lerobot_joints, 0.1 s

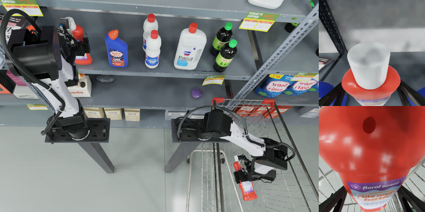R joints -107 208 125 3 5 -115, -127 -599 -782, -12 -15 -98, 15 -98 13, 91. L joints 13 95 14 68 12 3, 372 282 -205, 98 2 -21, 2 -100 -2, 91. Camera -253 10 476, 42 -9 -90, -2 -100 9
{"right_j1.pos": -106.8, "right_j2.pos": 208.0, "right_j3.pos": 125.4, "right_j4.pos": 2.6, "right_j5.pos": 4.7, "right_j6.pos": -115.3, "right_grip.pos": 99, "left_j1.pos": 13.0, "left_j2.pos": 94.8, "left_j3.pos": 13.8, "left_j4.pos": 68.2, "left_j5.pos": 11.6, "left_j6.pos": 3.5, "left_grip.pos": 99}

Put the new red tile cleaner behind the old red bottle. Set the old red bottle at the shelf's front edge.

{"right_j1.pos": -106.2, "right_j2.pos": 208.2, "right_j3.pos": 125.7, "right_j4.pos": 2.5, "right_j5.pos": 4.7, "right_j6.pos": -115.1, "right_grip.pos": 100, "left_j1.pos": 12.4, "left_j2.pos": 95.6, "left_j3.pos": 13.8, "left_j4.pos": 67.9, "left_j5.pos": 10.2, "left_j6.pos": 2.4, "left_grip.pos": 99}
